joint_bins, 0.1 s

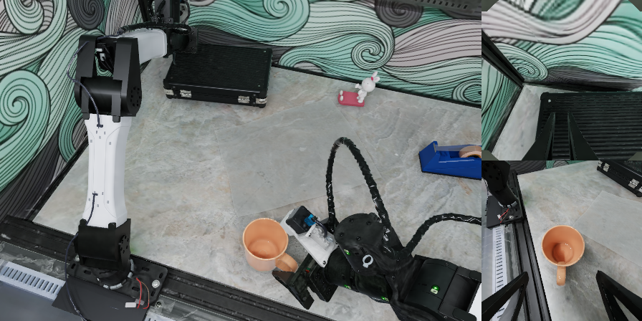R joints 69 56 28 -15 -2 0, 102 -31 120, 26 69 -67, 94 -35 0, 96. L joints 10 136 108 -6 1 1, 648 407 118, 83 11 -55, 14 -99 0, 20. Camera -133 -1 703, 56 18 -81, 30 -95 0

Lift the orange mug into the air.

128 142 126 143 128 128 255 128 128 127 128 128 128 52
